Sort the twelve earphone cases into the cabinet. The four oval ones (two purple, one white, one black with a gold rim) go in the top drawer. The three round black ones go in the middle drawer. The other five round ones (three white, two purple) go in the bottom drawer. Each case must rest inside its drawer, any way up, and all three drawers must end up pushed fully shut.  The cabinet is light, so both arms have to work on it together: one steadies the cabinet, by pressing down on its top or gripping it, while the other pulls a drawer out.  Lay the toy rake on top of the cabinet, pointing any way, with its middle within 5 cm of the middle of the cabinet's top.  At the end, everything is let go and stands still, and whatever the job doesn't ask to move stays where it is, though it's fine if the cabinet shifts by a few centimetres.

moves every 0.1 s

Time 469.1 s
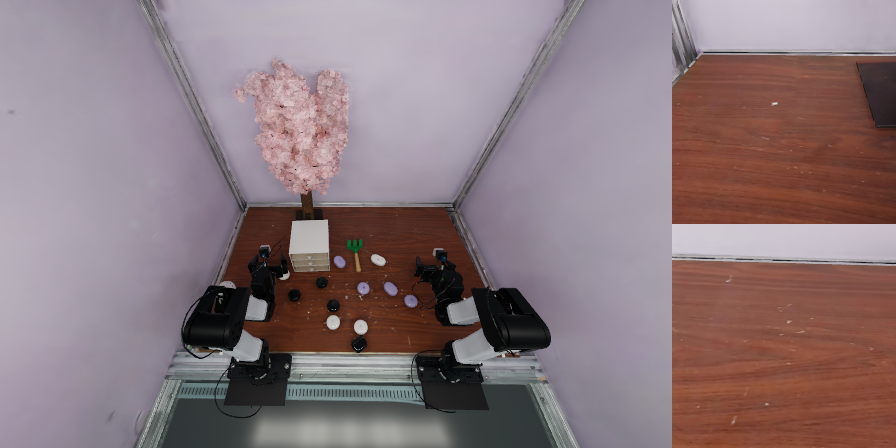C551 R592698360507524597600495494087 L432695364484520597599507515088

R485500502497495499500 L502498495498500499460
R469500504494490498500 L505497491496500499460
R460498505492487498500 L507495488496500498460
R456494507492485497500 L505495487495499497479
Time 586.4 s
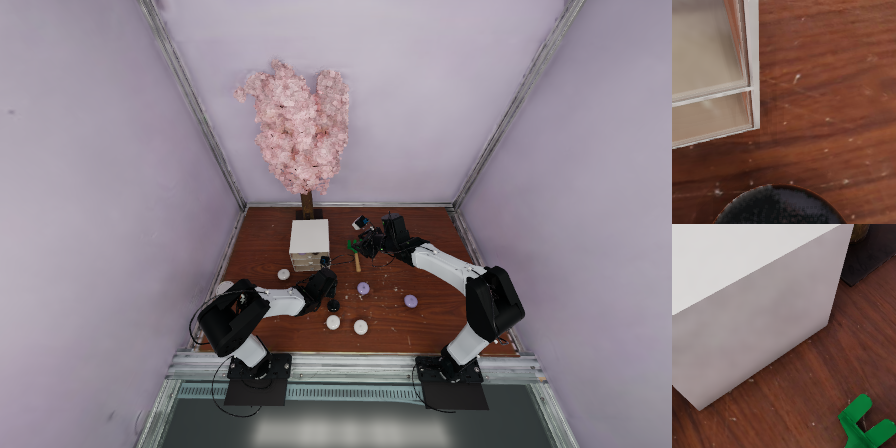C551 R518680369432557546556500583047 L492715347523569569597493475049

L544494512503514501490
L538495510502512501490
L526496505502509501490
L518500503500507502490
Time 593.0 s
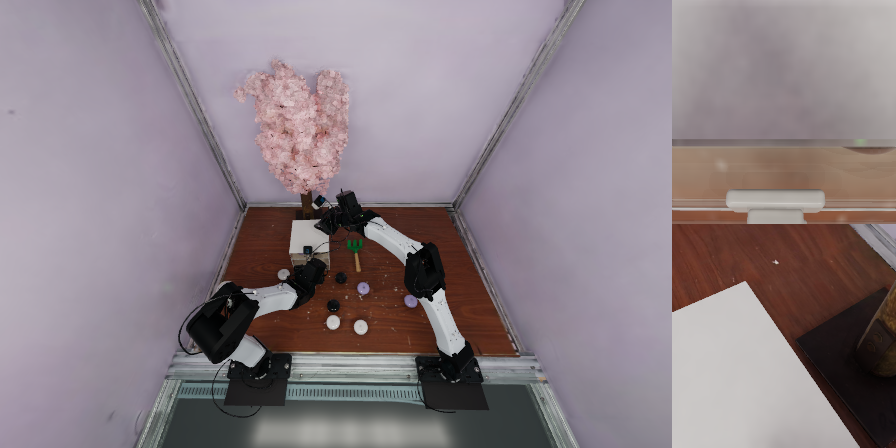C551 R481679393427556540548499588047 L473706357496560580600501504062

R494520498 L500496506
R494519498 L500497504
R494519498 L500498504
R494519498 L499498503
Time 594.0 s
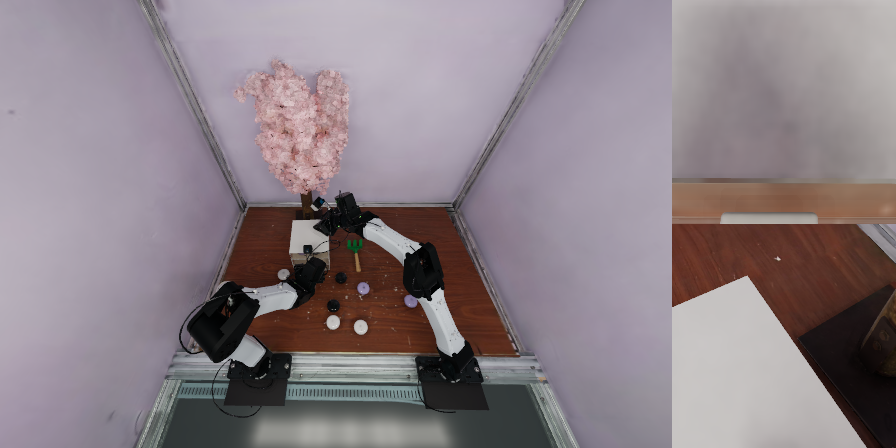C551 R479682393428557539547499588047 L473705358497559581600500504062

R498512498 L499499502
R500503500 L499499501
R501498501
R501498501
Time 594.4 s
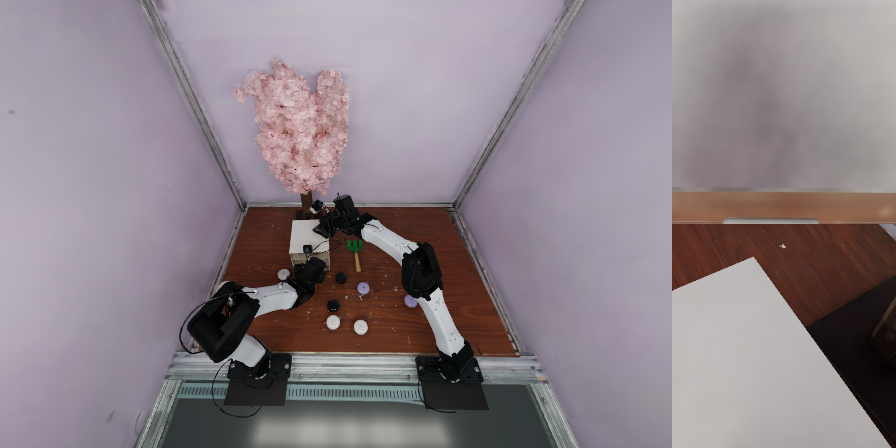C551 R479684392428558539547500588047 L473705359497558581600499504062

R501498501
R501498501
R501498501
R501498501
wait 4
R500505501 L499500500500500501460
R500513501 L499500500500500501460
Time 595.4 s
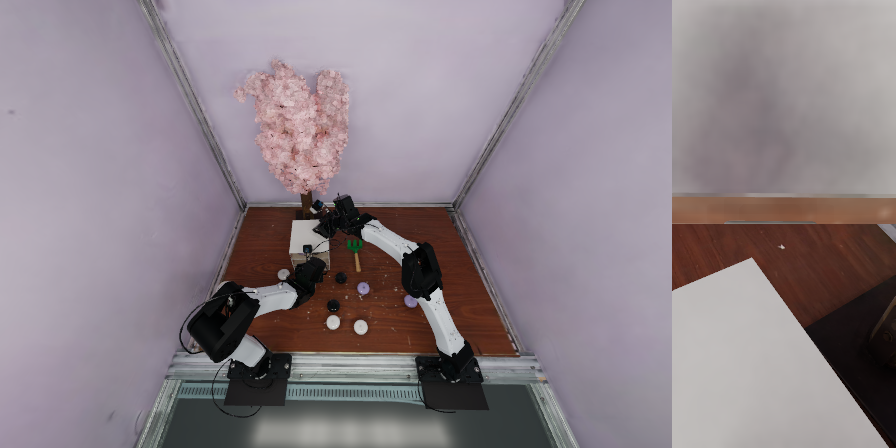C551 R479684393428557539547499588047 L473705359497558581600499504033

R500512501 L499500500500500501460
R502512499 L499500500500500501477
R503513497497500498500 L500500500500500501484
R504513497497500498500 L500500500500500501484
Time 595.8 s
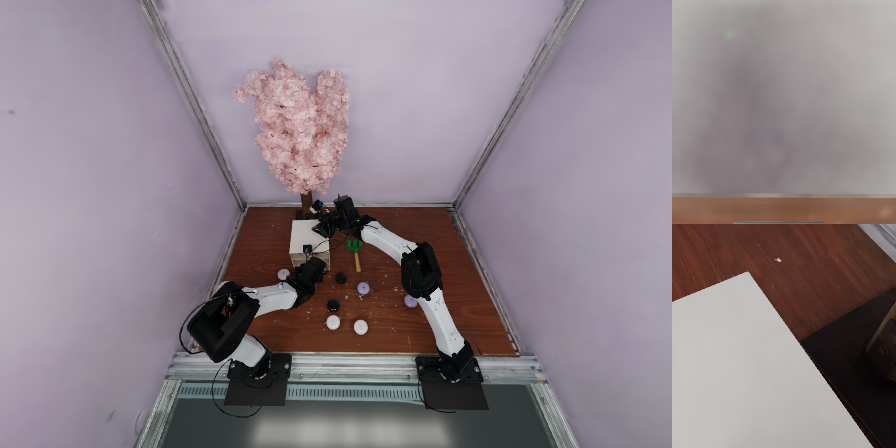C551 R478684394427554541547498588047 L473705359497558581600499505016

R504513496496500497500 L500500500500500501484
R504513496496500497500
R505513496496500497500
R505513496496500497500
R505513496496500497500
R505513496496500497500
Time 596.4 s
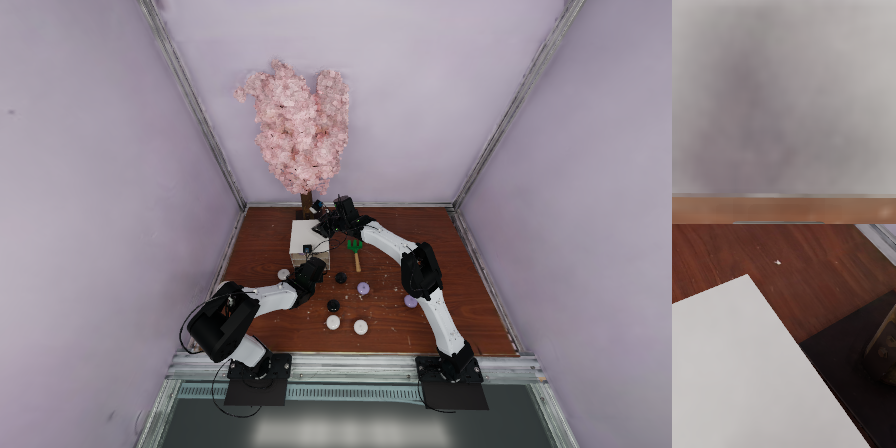C551 R478684394426554541547498588047 L473705359497558581600499505016

R505513496496500497500
R504513495495500497500
R505513495495500497500 L500501485
R505513495495500497500 L499502470
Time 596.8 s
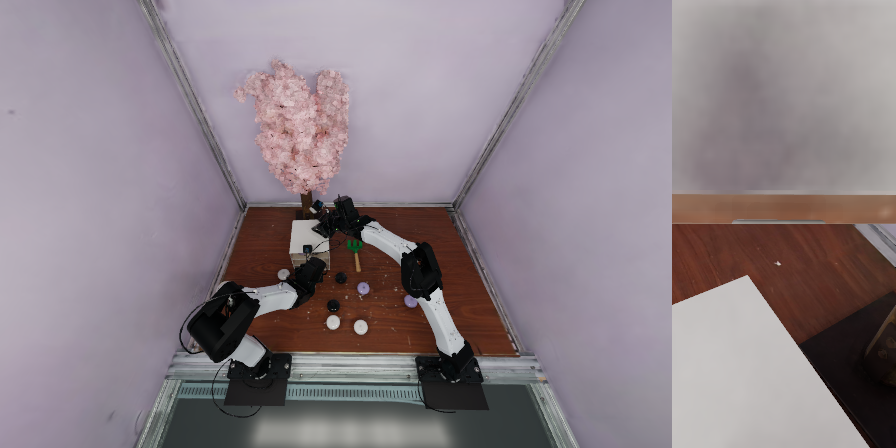C551 R478684394426554541547498588047 L473705358497558582600499505016

R505513495496500496500 L498502470
R504513495496500496500 L497503463498499502490
R504513495495500497500 L497503460498499502490
R505513496495500497500 L496503464498499502490
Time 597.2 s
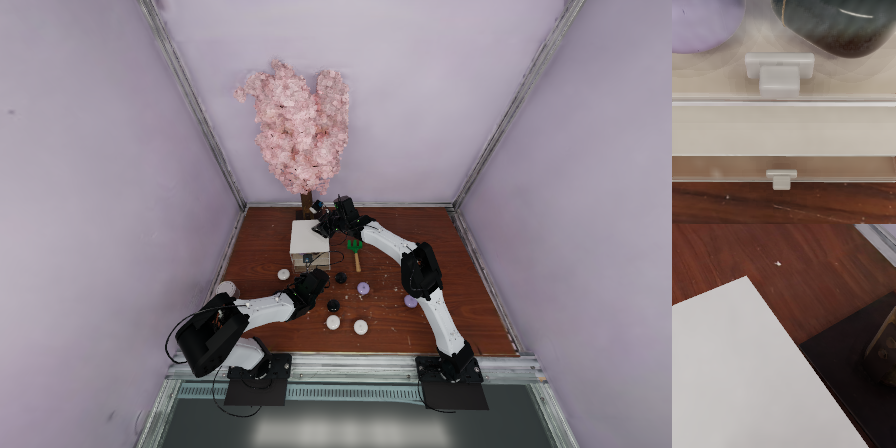C551 R478684394426554541547498588047 L474705347496557582600500505016

R505513496495500497500 L494504461497499503490
R505513495495500496500 L494504460497499503490
R504513495495500496500 L493505465498499503490
R504513495495500496500 L493505465498500503490
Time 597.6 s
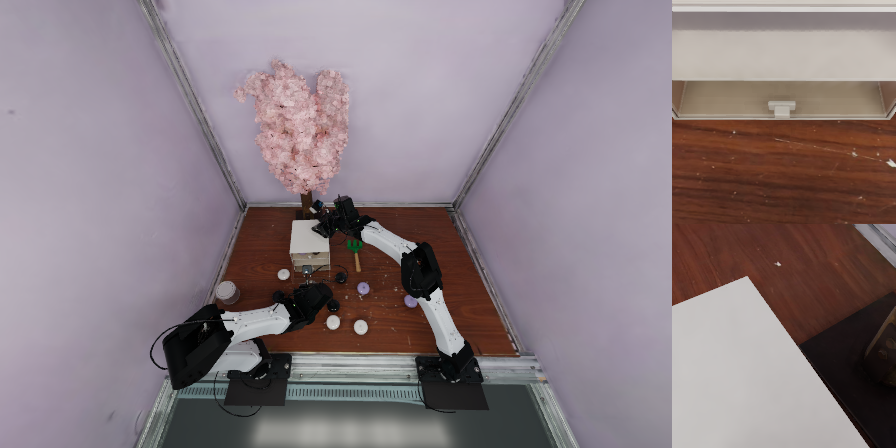C551 R478684394426553541547498588047 L474705337496558582600500505016

R505513495495500496500 L494504469498500503490
R505513495495500496500 L495504469
R505513496495500496500 L495503475
R505511495495500496500 L495503478499500502490
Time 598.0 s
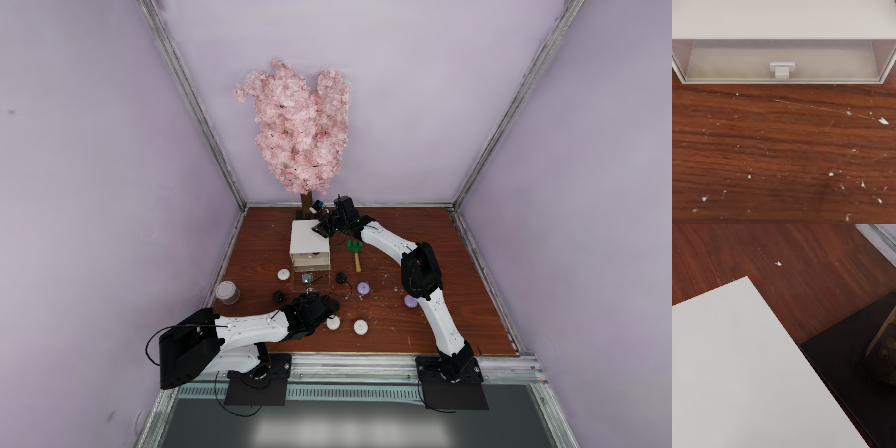C551 R478684394426554541547498588047 L475705330496558582600500505016

R505510495495500496500 L495503481
R505508496496500496500 L495502483
R505507496496500496500 L495502485499500501490
R505506496496500497500 L496502486
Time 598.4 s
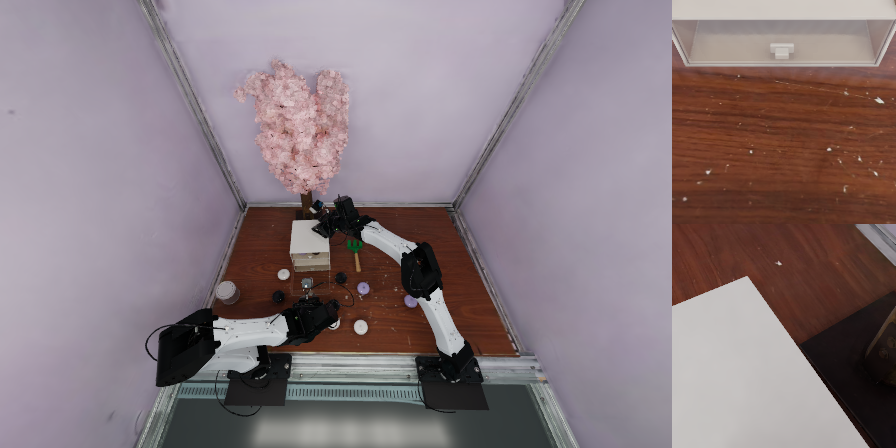C551 R478684394426554541547498588047 L475705326496557582600500505016

R505505496496500497500 L496502486
R505504496496500497500 L496501486
R504504495496500497500 L496501488
R504504495496500497500 L496501492
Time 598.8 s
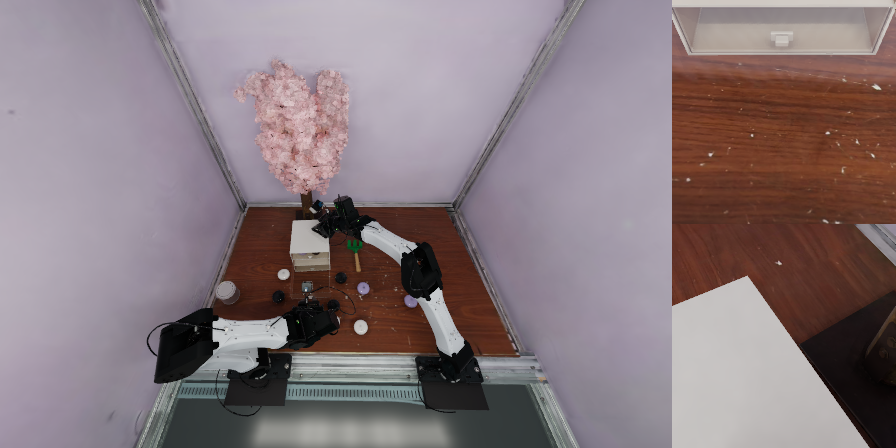C551 R478684394426554541547498588047 L475705323496557582600500505016

R505504495496500497500 L496501494
R505504496496500497500 L496501496
R505504496496500497500 L496501496
R505504495496500497500 L496501496
R504504495496500497500 L496501496
R504504495496500497500 L496501496
R505504496496500497500 L496501496
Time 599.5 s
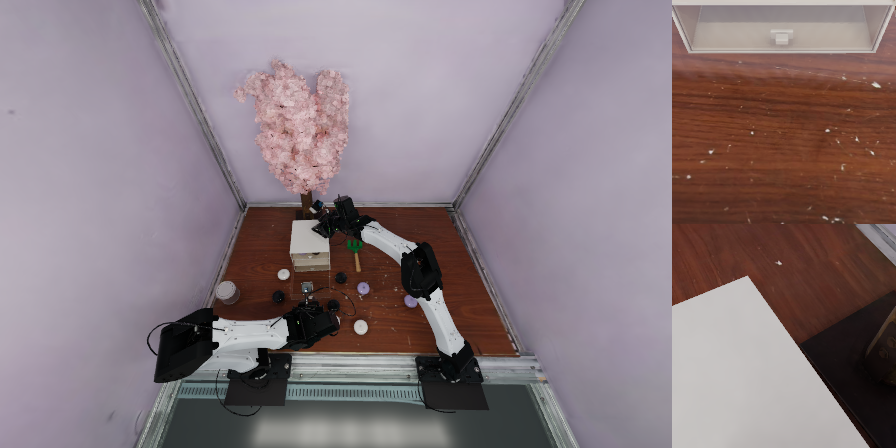C551 R478684394426554541547498588047 L475705322496557582600500504016

R505504496496500497500 L496501496
R505504496496500497500 L496501497
R504504495496500497500 L497501498
R504504495496500497500 L497501499
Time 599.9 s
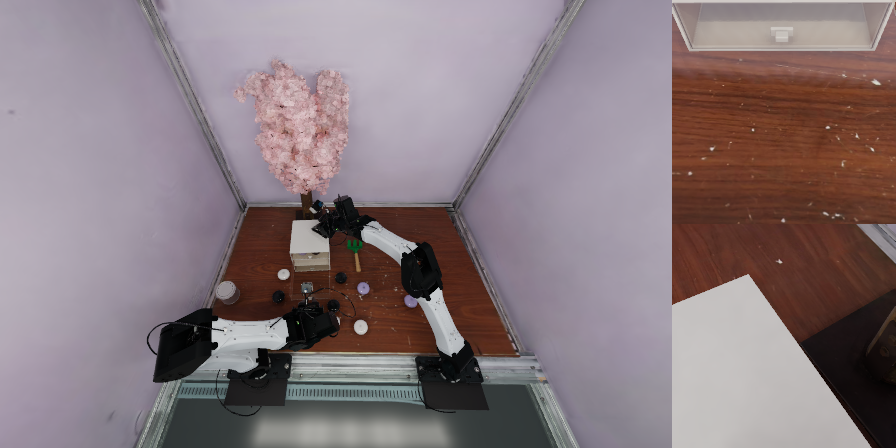C551 R478684393426554540547498588047 L475705322497557582600500504016

R504504496496500497500 L497501499
R504504496496500497500 L498501499
R504504496497500497500 L498501499
R503504497497500498500 L498501499
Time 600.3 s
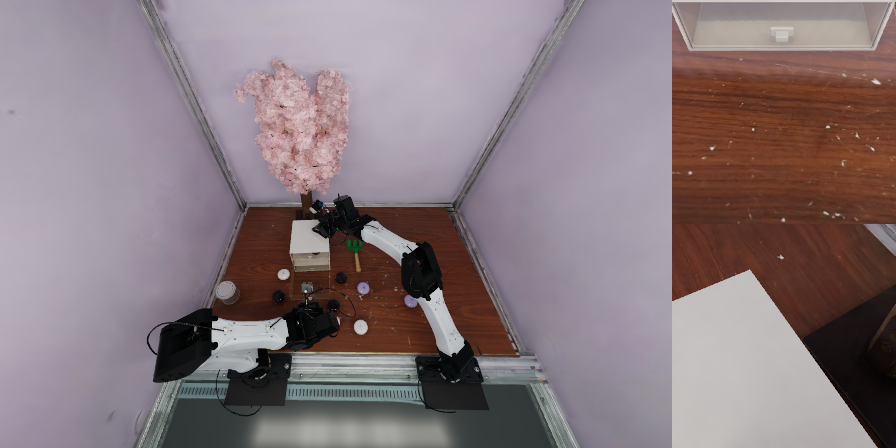C551 R478684393427555540547499588047 L475705322497557582600500504016

R503504497497500498500 L498501499
R503504497498500498500 L498501499
R503503497498500498500 L498501499
R503504497497500498500 L498501500
R503504498497500498500 L498501500
R503504497498500498500 L498501500
R502504497498500498500 L498501499
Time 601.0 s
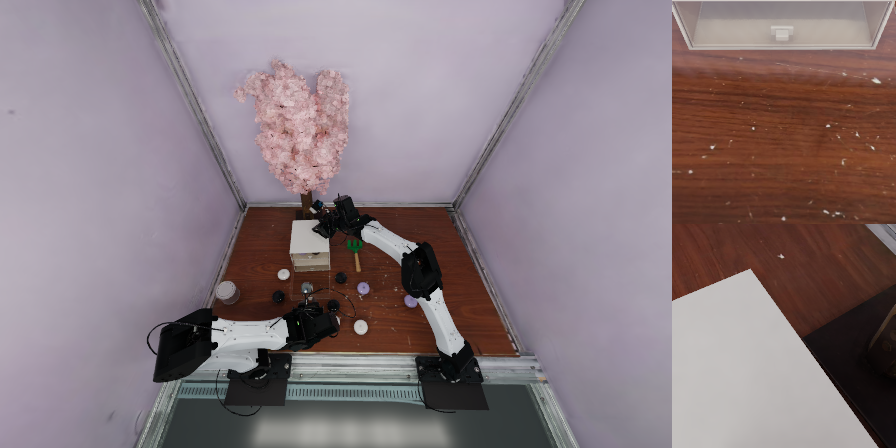C551 R478684393427555540547499588047 L475705322497557582600500504016

R502503497 L498501499
R503504498 L498501500
R506494496498500498524 L498501500499500500540
R509485494497500498524 L498501500499500500540
R511475492498500498514 L494495492496495499530
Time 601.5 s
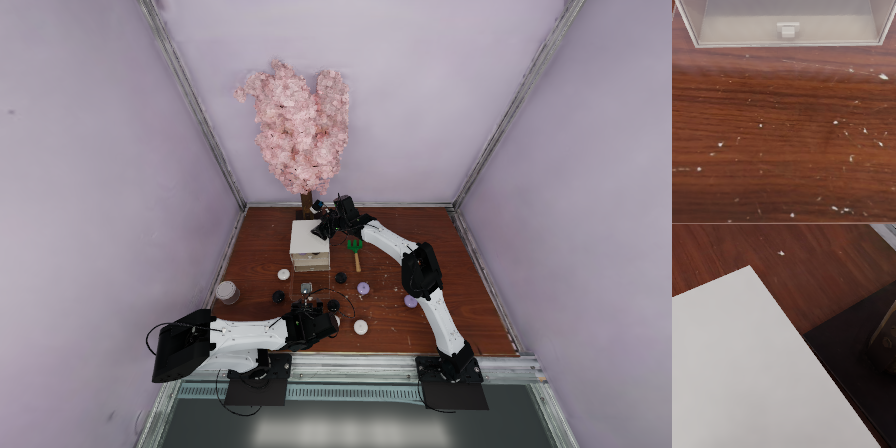C551 R479684393428557539547500588070 L473705321495558581600502505055

R512466490 L491491484492490497500
R517465483499497498500 L491483481490485491500
R522464479500494498500 L490481480489482487500
R525464476501492499500 L483483485488480484500
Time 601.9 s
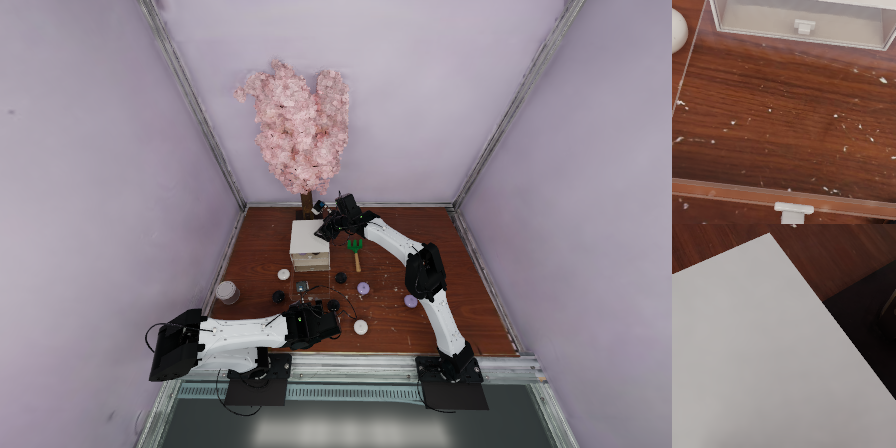C551 R483682388430563534545502589070 L473697317492565576598493517055

R527467474501491499500 L479486488487479484500
R524477472500490499500 L475490492486479484500
R521485470500489499500 L473492496486479485500
R520491469500488499500 L473496499486480486500
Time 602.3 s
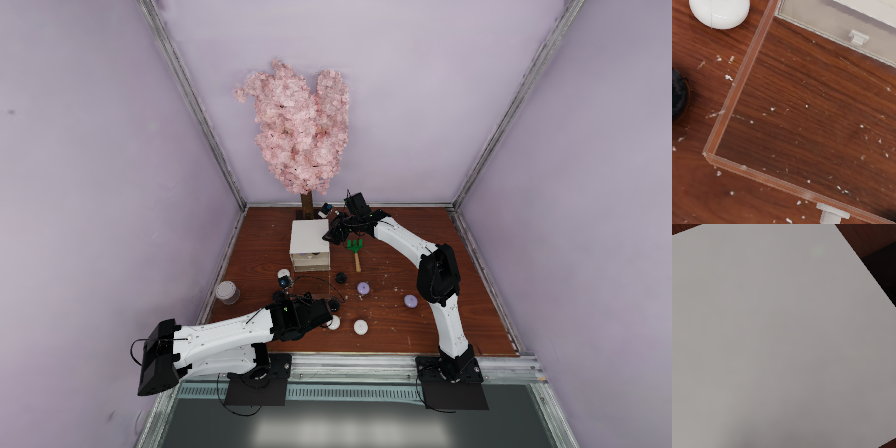C551 R491681380431567527539502592070 L465692317488574566590479539055

R520492469500488499500 L475497500486482486500
R519491471501488500500 L478500502486483486500
R517491472502489500500 L481501504486484486500
R516492472503488501500 L483504507487485487500
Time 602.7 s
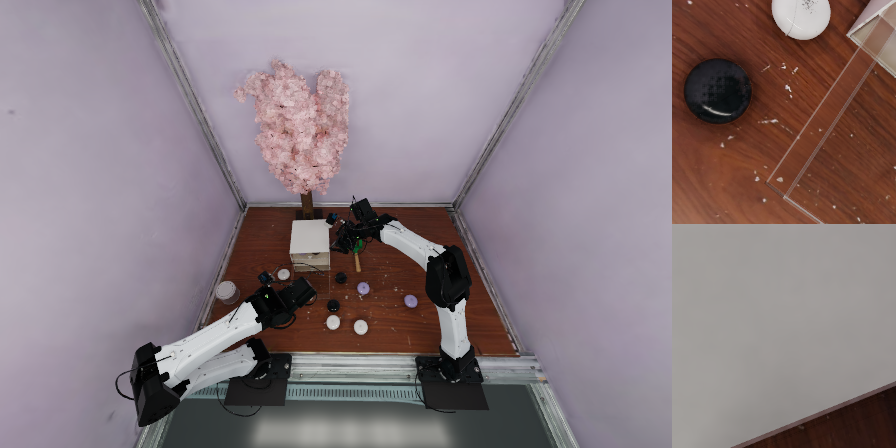C551 R497685371433572518530504595070 L455690319484584553573474563055

R515494472503488501500 L485505509487486487500
R515497473503488501500 L487507511488487487500
R515499475503489501500 L489508513488487487500
R514500475503489501500 L491510515489487487500
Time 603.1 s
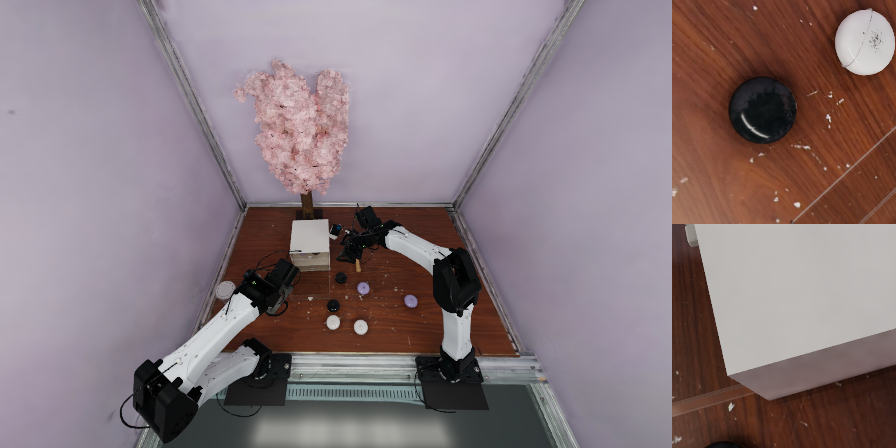C551 R503691363435575511521504598070 L446691322483591538555476580055

R513501476503489501500 L492512517490487487500
R512502479504489501500 L494514518491486487500
R511503481505489502500 L495515519492485486500
R510505482505489502500 L497516520493484487500
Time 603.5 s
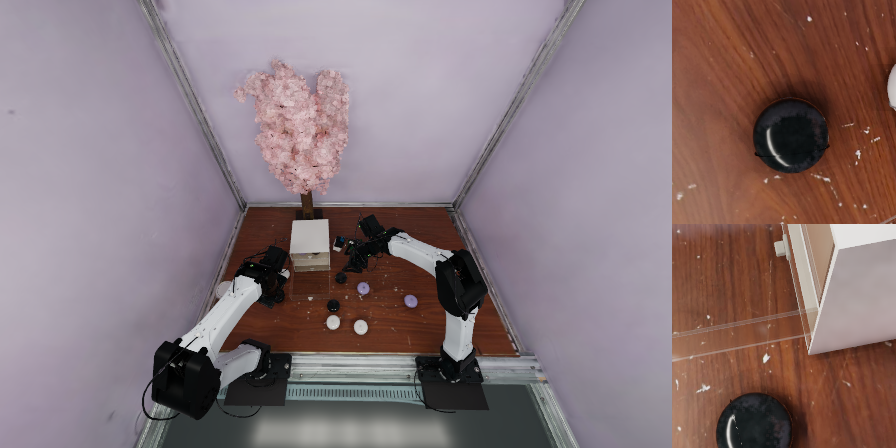C551 R508699356438578504513505599070 L441697325486597521536485592055

R509505483505489502500 L498518519493483487500
R504497490505491504500 L502513515496489490500
R501497494505493505500 L504513513497488491500
R499497498505495506500 L504513512497488491500
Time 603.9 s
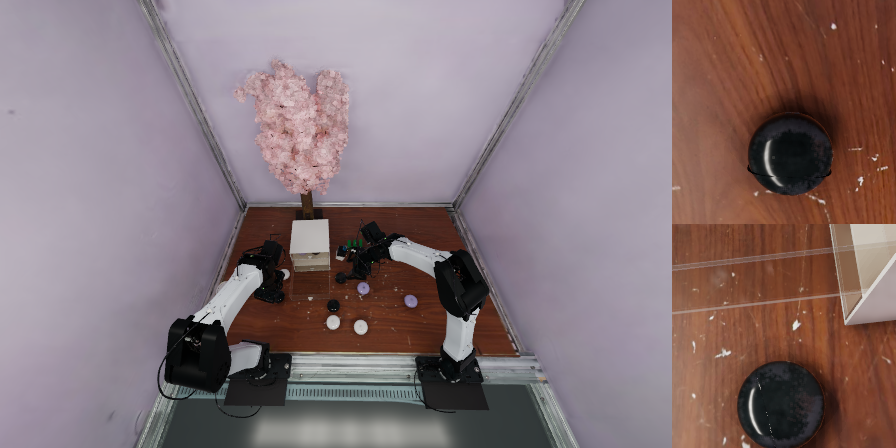C551 R510705352439580501506504600070 L440701328491599511523491597055

R499500498504496505500 L503515511496486492500
R498495500504497505500 L502511509498490493500
R497495501504497505500 L504509508499491494500
R498496500503497505500 L504508508500492495500
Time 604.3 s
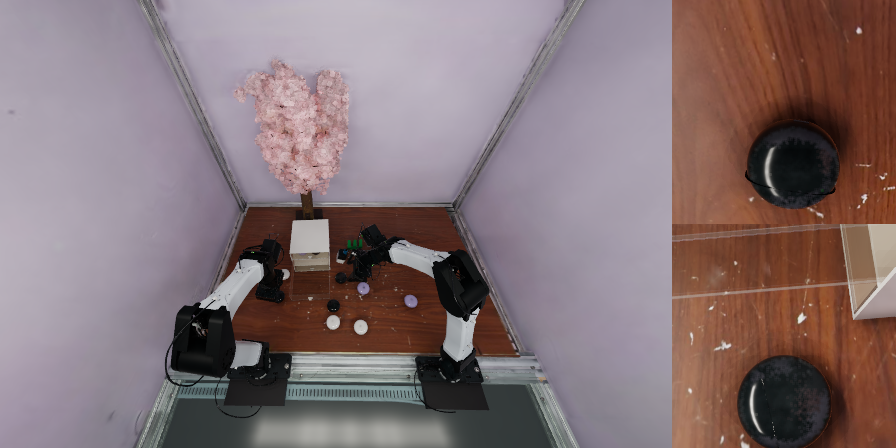C551 R511707351439579501504501600070 L440705329494600505513496599055

R499499499502497505500 L503510507498491495500
R499499499501498504500 L503511507498492495500
R498500499501498504500 L502510507498492495500
R498501499501498504500 L503510507499492496500
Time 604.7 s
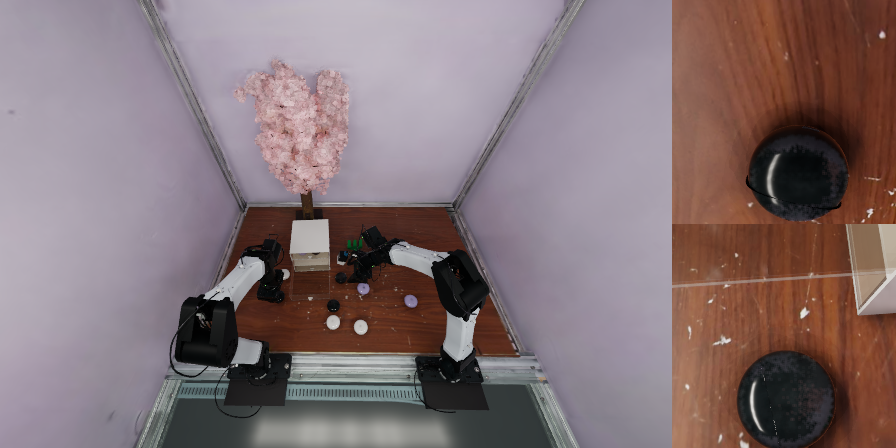C551 R511709351439579502503500600070 L440707329496600500507500600055

R499503498501498504500 L503509507499492496500
R498501499500498504500 L502507507500494496500
R498498499500498504500 L502505506501496497500
R497496500500498504500 L502503506502497497500
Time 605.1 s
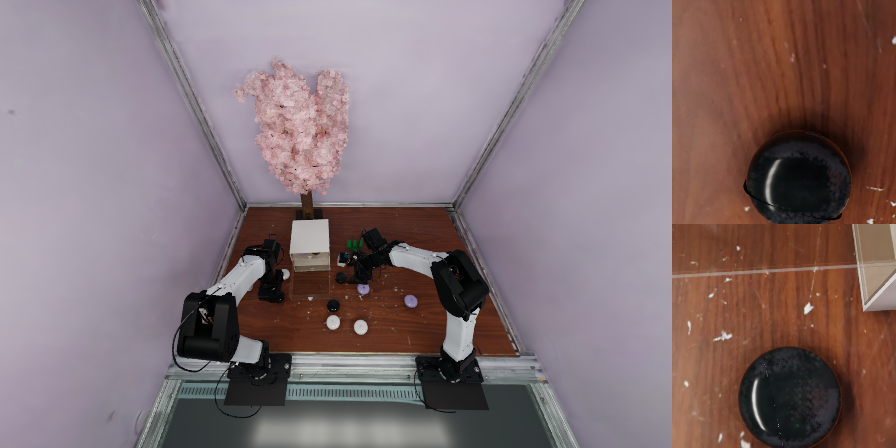C551 R511710350439579502502499600070 L440709329497600499503501600055

R497496500500498504500 L502503506502497497500
R498497500499499503500 L502503506501498498500
R498497499499499503500 L502503505501498498500
R498497499499499503500 L502503505501498498500
R498497499499499503500 L502503505501498498500
R498497499499499503500 L502503505501498498500
R498497499499499503500 L502503505
R498497500499499503500 L502503505
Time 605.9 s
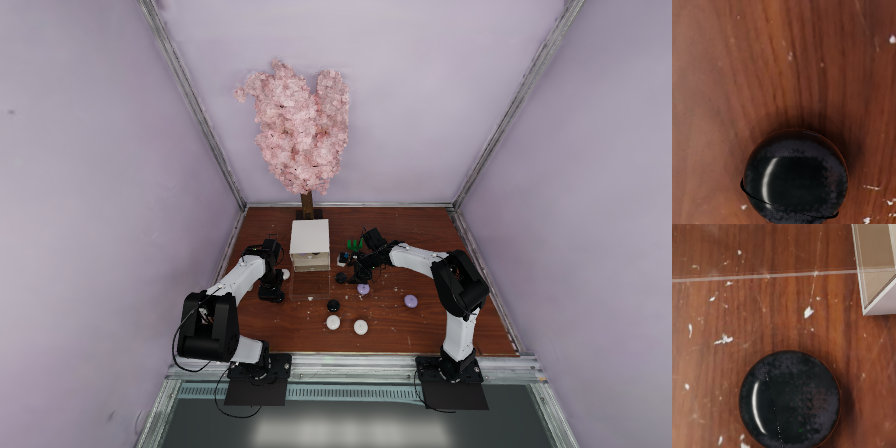C551 R511710350438578501502499600070 L440708329497600499502501600055

R499497500 L502503505
L501503504
L501502503
L500501502
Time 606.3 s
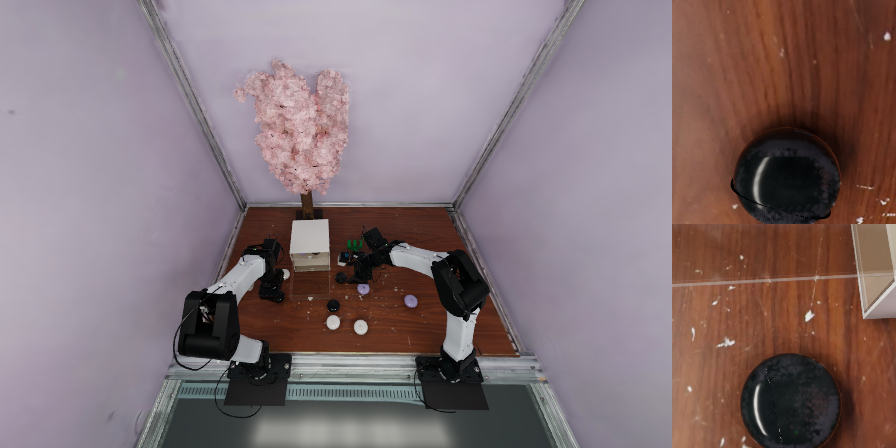C551 R511709350437577501501500600070 L441709330499600500501500600055

hold
hold
hold
R489504501 L500510501500500499515
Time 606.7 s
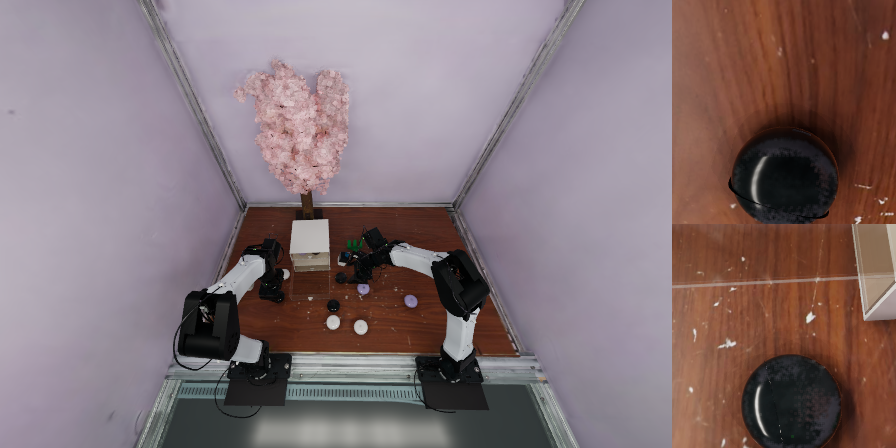C551 R511709350436577501501500600070 L441709330499600500501500600059

R480508501 L500519501500500500515
R480508502 L500519500500500500508
R482510502 L500519497
R486509504 L500516498
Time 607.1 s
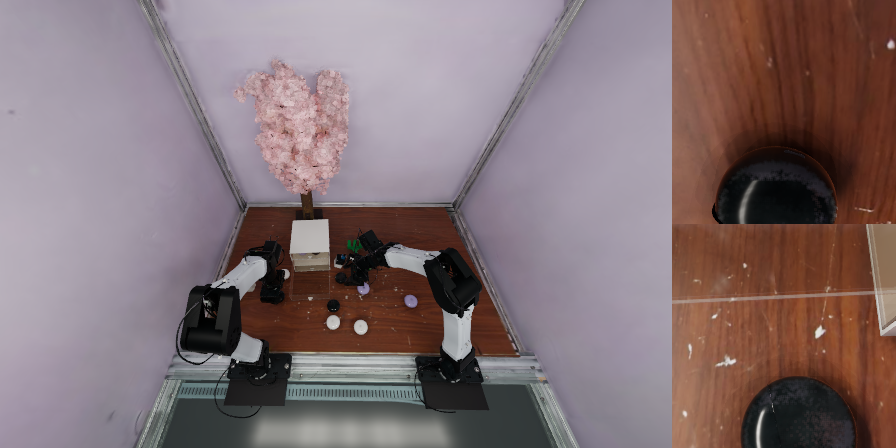C551 R507713350436577499500502600070 L441714331499600501501499600070

R488510505 L500515498
R491509504 L500512496
R491508502 L500511496
R492508501 L499511496
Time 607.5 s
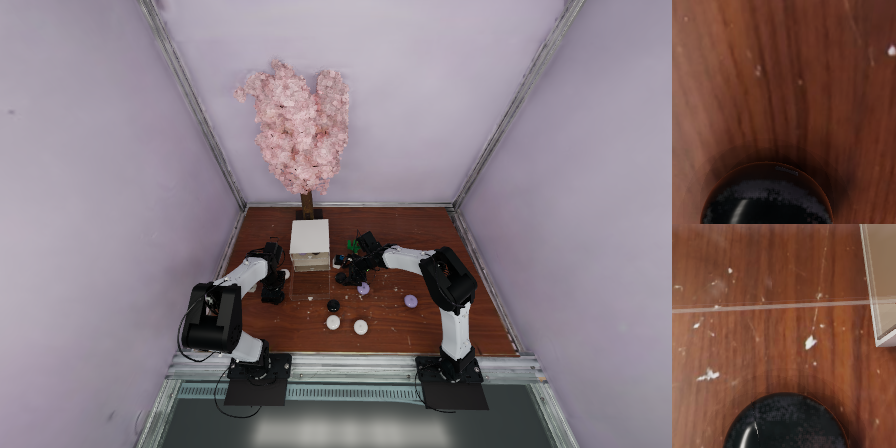C551 R505716351435576500500500600070 L441716332499600502501498600070

R493510500 L499512495
R494510499 L499511494
R495510499 L499510494
R495511498 L500511494
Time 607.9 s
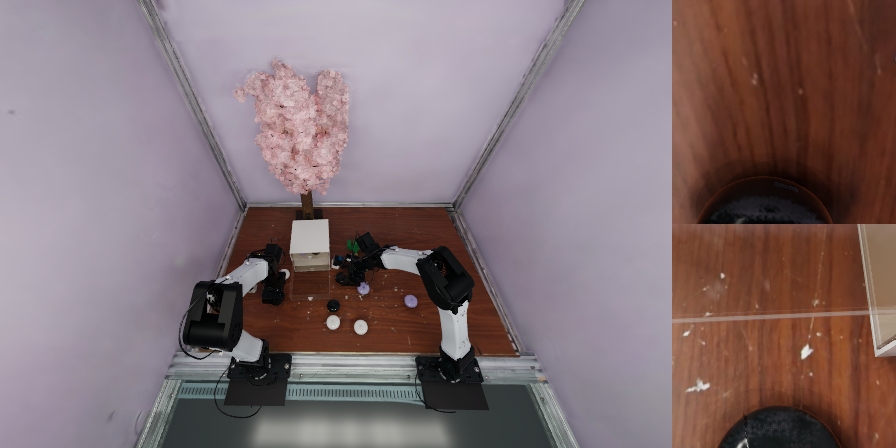C551 R504717352435576500500500600070 L441718332499600502501498600070

R496511498 L500511494
R497511498 L499510494
R498509497 L499508494
R498508497 L500506494
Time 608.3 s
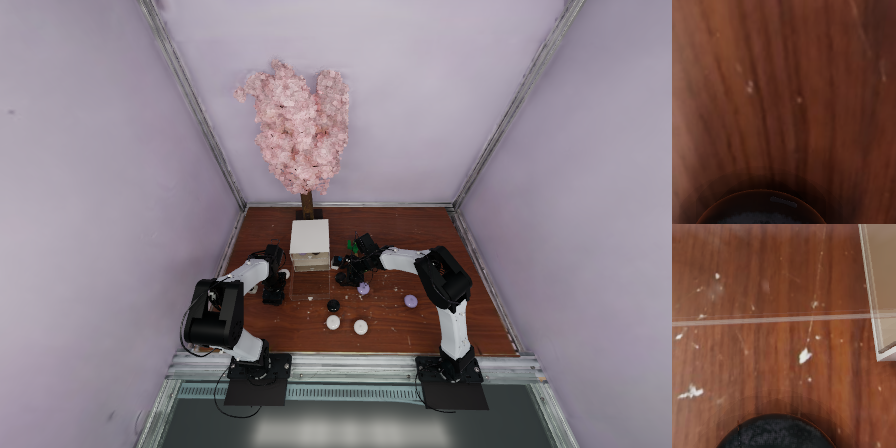C551 R504719352435576501500500600070 L441720332499600502501498600070

R498507497 L499506493
R499507497 L499505493
R499507497 L499505493
R499507497 L499505492
R499507496 L499505492
R499507497 L499505493
R499506497 L499505493
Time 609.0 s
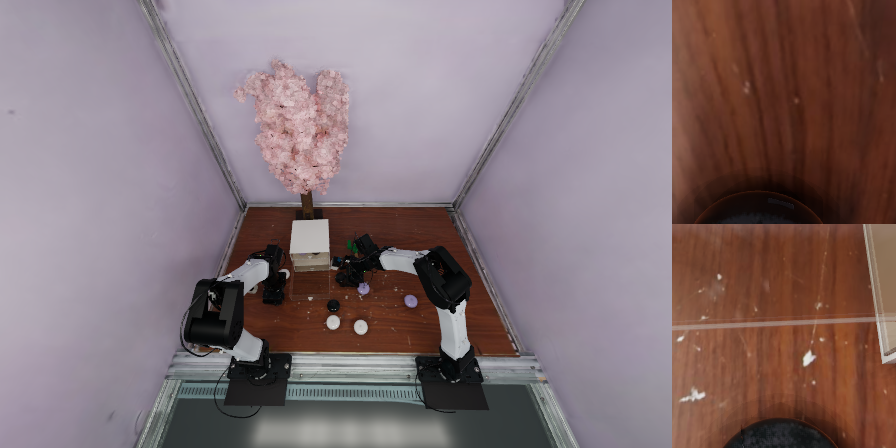C551 R503719352435576500500500600070 L441720332499600502501498600070

R500505498 L499505493
R500505498 L499505493
R500505498 L499505493
R500505498 L500504493
R500504498 L500502496
